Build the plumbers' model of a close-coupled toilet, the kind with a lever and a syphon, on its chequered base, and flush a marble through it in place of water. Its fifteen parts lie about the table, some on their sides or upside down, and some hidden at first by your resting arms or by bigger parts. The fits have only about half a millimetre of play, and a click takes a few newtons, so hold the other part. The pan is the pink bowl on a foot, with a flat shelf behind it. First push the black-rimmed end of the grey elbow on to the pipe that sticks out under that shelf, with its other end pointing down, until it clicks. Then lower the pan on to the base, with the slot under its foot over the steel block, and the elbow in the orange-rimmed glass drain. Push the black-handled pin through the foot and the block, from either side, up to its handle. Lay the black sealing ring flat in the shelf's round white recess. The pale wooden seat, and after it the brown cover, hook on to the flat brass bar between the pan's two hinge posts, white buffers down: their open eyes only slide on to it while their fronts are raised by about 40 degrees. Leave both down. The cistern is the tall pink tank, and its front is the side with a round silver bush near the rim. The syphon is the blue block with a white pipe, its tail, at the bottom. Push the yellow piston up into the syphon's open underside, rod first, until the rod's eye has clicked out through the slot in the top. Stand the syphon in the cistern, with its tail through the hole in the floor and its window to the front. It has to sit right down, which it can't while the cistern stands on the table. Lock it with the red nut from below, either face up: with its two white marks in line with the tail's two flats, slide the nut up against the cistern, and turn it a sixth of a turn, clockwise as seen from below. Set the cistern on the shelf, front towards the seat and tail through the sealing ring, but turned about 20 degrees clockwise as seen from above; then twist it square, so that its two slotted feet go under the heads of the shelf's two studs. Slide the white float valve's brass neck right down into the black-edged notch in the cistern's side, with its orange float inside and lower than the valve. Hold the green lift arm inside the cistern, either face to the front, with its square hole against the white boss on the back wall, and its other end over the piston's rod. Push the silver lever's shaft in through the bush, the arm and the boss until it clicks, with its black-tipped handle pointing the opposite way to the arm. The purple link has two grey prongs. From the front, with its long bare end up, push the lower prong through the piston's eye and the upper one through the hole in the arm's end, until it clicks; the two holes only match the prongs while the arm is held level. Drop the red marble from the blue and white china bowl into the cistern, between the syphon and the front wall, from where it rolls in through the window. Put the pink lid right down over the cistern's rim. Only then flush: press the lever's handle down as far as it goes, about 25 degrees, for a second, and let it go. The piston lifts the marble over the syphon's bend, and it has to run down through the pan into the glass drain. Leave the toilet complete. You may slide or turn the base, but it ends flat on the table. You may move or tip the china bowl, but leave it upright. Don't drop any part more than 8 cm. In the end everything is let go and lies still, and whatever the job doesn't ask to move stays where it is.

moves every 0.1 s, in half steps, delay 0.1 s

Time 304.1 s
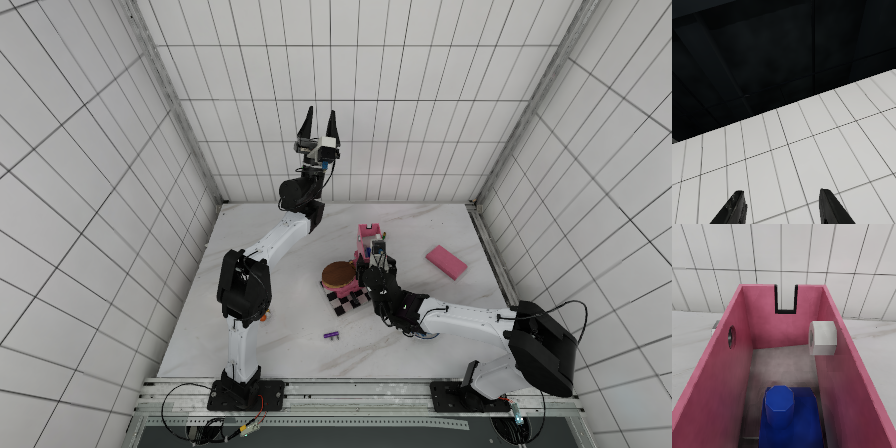C551 R526675364492524597600505507063 L496575397521415548594532516046

R496512502
R496508502
R496506502
R497504501
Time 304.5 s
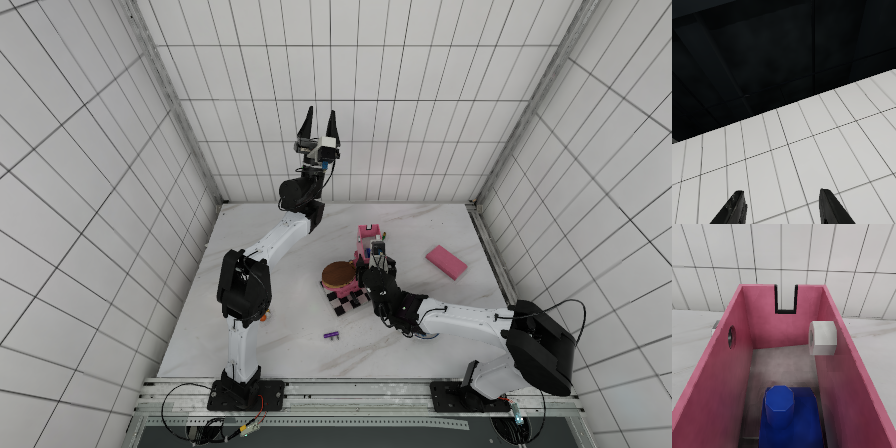C551 R526676364492524597600504507063 L496575397521415548594532516045

R497504501
R497506501
R497506501
R497504501
hold
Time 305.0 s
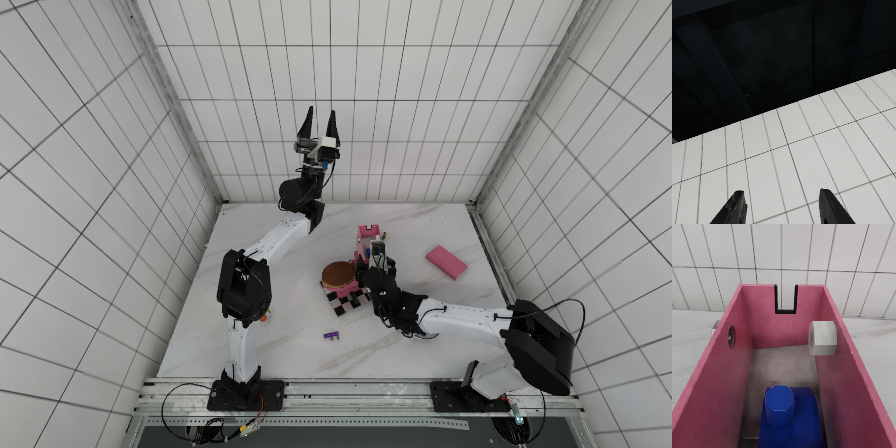C551 R526676364492524597600505507063 L496575397521415548594532516045

hold
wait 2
R500504500
R500508500
R500512500
